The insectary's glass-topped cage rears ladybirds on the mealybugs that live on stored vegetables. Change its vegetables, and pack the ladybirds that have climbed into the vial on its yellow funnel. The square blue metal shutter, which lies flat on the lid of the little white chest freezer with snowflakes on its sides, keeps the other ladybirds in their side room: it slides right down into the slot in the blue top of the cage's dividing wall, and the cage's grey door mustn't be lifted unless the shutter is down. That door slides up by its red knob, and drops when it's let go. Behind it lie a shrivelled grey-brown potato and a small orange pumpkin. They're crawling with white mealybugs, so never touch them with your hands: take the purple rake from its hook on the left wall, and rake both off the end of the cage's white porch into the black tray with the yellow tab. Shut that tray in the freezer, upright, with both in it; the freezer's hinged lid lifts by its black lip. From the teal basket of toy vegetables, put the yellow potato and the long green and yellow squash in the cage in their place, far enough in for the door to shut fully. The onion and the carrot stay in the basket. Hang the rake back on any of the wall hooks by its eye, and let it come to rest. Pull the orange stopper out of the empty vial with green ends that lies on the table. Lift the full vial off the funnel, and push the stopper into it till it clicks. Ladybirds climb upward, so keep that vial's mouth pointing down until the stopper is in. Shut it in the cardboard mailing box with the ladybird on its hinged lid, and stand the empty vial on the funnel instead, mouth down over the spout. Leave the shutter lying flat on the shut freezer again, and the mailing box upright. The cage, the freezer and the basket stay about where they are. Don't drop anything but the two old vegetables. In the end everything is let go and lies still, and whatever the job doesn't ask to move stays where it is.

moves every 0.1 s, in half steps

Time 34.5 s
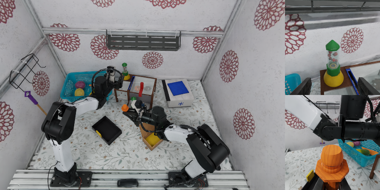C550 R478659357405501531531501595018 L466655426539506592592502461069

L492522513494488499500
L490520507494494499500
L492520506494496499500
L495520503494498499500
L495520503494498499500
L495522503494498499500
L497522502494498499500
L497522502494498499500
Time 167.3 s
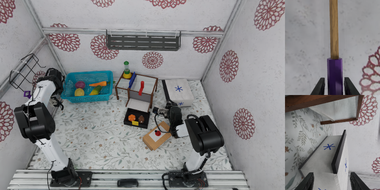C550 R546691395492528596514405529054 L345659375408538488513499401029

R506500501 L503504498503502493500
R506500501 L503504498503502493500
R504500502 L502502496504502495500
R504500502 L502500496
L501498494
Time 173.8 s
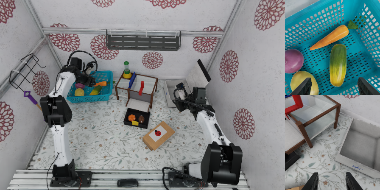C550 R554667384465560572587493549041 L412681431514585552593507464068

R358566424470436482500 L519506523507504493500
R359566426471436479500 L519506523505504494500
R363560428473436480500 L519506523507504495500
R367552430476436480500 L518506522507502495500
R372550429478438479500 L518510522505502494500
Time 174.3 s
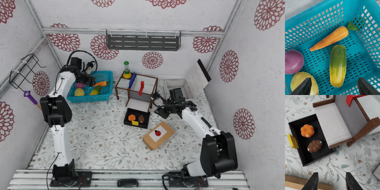C550 R522680373448575540556494583041 L412681432514584552593507463068

R384550433479442481500 L517510520505502494500
R395546435481446479500 L517510520505504494500
R418540443483454483500 L517510520505504494500
R433532450487460485500 L518510519504504495500
R453524457489470488500 L517510520504504495500
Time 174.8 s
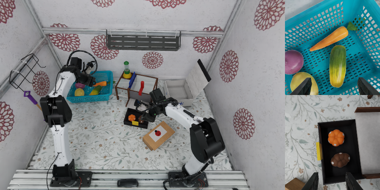C550 R502688366446582519529497596041 L412680432515584552593507463068

R465520461490476490500 L517510520504504495500
R481512467491484491500 L517510520504502495500
R491508470490488493500 L517512517504502495500
R499504471491490494500 L517514517504504495500
R499504471491490494500 L517514517504504495500
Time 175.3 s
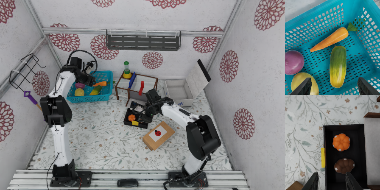C550 R499689365447583516524496597041 L412680432515584553593507464068

R501506470491492494500 L517514517504504495500
R499504471491492494500 L517514517504504495500
R499504471489492495500 L517514517504504495500
R499504471490492497500 L516514516
R499504471490492497500 L514514512
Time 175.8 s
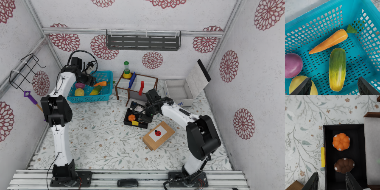C550 R499689365448584516524496597041 L413681433516583553593506463068

R499504471490492497500 L510506507
R499504471490492497500 L505498504
R499504471490492497500 L501494502
R499504471490492497500 L500494503
R498504472490492497500 L500494500
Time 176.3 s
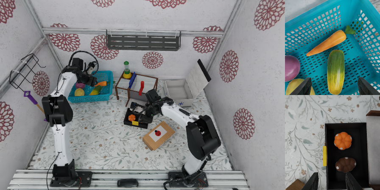C550 R499690364448584515523497597041 L414682434517583553592505462068

R497502478493494497500 L500494500
R497498485494496499500 L498494501
R498498490 L500496500
R497498492 L500494500
R498498494 L500496500
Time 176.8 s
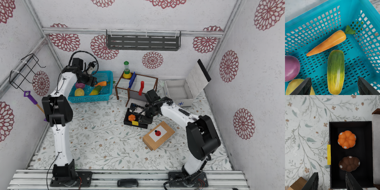C550 R499690363449585513521498598041 L414682434517583553592505462068

R498498494 L500496500
R497498495 L500496500
R497498495 L500496500
R497498495 L500496500
R497498495 L500496500
R497498495 L500496500
R497498495 L500496500
R497500495 L500496500
R498500494 L500496500
R485518496498498504495 L502522503498504504500
R473534500499498506495 L506548505497510507500
R464550501 L506574508493510507500
R464562498 L503594508490508507500
R470558499 L499600506489506505500
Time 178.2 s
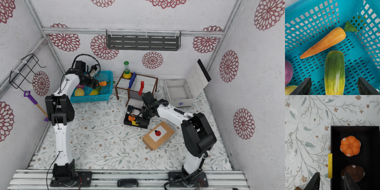C550 R494696363448585511519498598036 L415692435518585550591505459068

R475548503 L496594505491504504500
R481536504 L495576506493504505500
R484534502 L493560507496502505500
R490526500500502500464 L495550506496502505500
R498522497499502498464 L493544505
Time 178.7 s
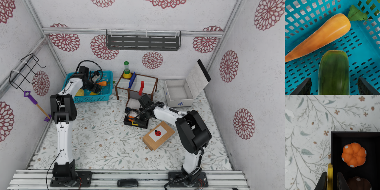C550 R490701364447584512518498598011 L416705437518587546591503458068

R502518496499504498485 L493542505
R505516497499504498494 L493536505
R505516497499504498494 L494526502498502504461
R505516497498504497494 L494518499498502504461
R505516497 L494512499498502504478
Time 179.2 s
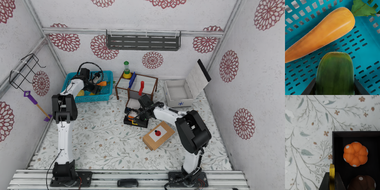C550 R490701364447584512518498598007 L416709437518587546591503458047

R505516497 L493510497498502504483
R505516497 L493510497498502504483
R505516497 L493510497498502504483
R499510481499502498494 L493510497
R493502466 L493510497
R487498450 L493510497
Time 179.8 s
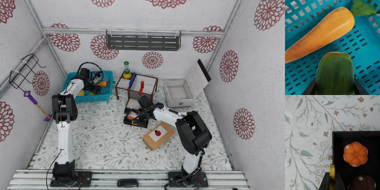C550 R489701363447584515520495598007 L416709437518587546590503457047

R483494438 L494510499
R486468442493500500494 L494510499
R493444451493500500494 L495508496
R501416470 L494482487
R504390485 L495452479500498503490
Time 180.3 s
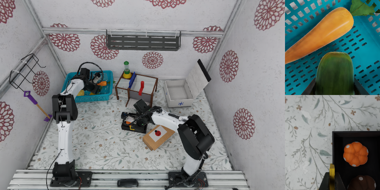C550 R487698354450586510519500598007 L416709438518587546590504457047

R506366501505504507494 L495418479504498502490
R512356504509506509494 L495384476508498501490
R542368504507514507494 L495350476513498501490
R569382505503522505494 L497326478517498500490
R605410509501534502494 L497322475516498501490
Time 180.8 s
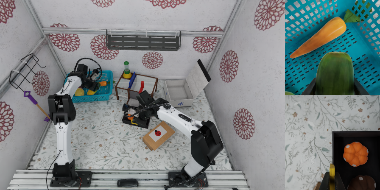C550 R492680354449585514526500596007 L415696435518586548590505457047

R622430514501540502494 L497322475516500501490
R630440514503542500494 L507332458513504501490
R632452510501542502494 L519340440510508500490
R626458516501542502494 L550368411508522504490
R622458524503544500494 L580384395511534505490
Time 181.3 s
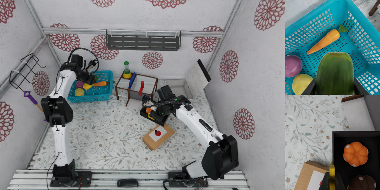C550 R517671359456585528553500585007 L418674428518584551588509453047

R616460540504544502494 L609410384511546505490
R613460552504544502494 L622424392513552505490
R603458569507544503494 L626440408515554504490
R591452587511544502494 L626452416516556506490
R580454603511542502494 L631462422515556504490
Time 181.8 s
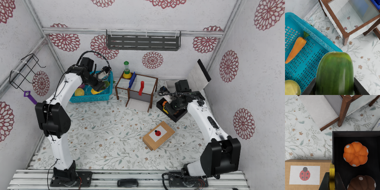C550 R538669371467586539576500565007 L442668408529585543567514427047

R577458609511542502494 L632466424515556504490
R576458615514542502494 L634476433515556504490
R573458617516544501494 L634486437515556504490
R565456620516542501494 L635492449515554504490
R560456624518542502494 L636496458516552501490
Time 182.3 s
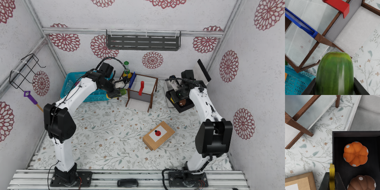C550 R551669392479586545591500542007 L470669396539585534534521408047

R553460624516540501494 L636512470513550501490
R550464619514538500494 L635526483511550502490
R541464620513536501494 L620532493508544501490
R536466614513534501494 L608532497508538501490
R532472605508532501494 L572534498506528498490
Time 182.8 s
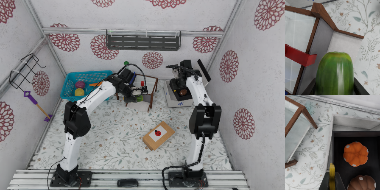C550 R556669416488585552597500523007 L495679394544586525505526403047

R528476595506530501494 L546536499505518497490
R522492570503524500494 L523526498504510495490
R518506546503518500494 L513522501504504495490
R514516512500512500494 L507512500503502493490
R512512504502506499494 L507502500501502494490
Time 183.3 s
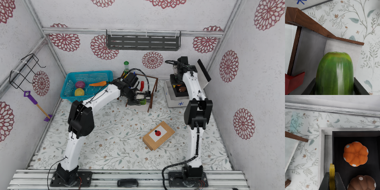C550 R558675427493586550599501511007 L499686393545586524499527404047

R510496503504504499494 L506492498501502494490
R510480507509502499494 L506488498
R509464513513502498494 L506488498
R509464513513502498494 L506488498
R508464511513502498494 L506488498
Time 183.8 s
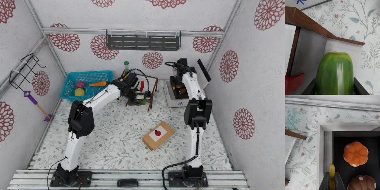C550 R558678426494587548599501511007 L499687393545586524498527404047

R508464511512502499494 L506488498
R508466511512502499494 L506486498
R508464511512500499494 L506486498
R510464510512500499494 L506486498
R508464511512500499494 L506486498501500494490
R508464511512500499494 L506486498501500494490
R508464511512500499494 L508486497501500494490
R508466511512500499494 L505486497
R508464511512500499494 L505486497
R506482515510500498494 L506510501
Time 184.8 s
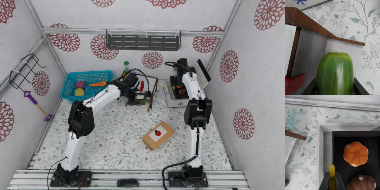C550 R558678426494587549599501510007 L499687394545586524498528404047

R505498521508500497494 L509532506498500497490
R505520518508500497494 L510548507
R506544513 L510554507
R507560510 L507544503
R507548510508500497494 L506528501
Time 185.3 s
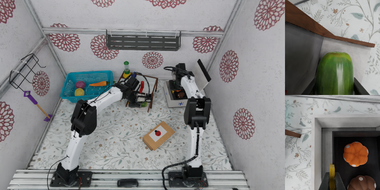C550 R558689426494588546599502510007 L500695395545587523498527404047

R507524517513500498494 L504516499501500494515
R506516515513500498494 L503516498499500496515
R506510515513500498494 L502514496499500496512
R505510514512500499494 L502504496
R503516505 L501502494
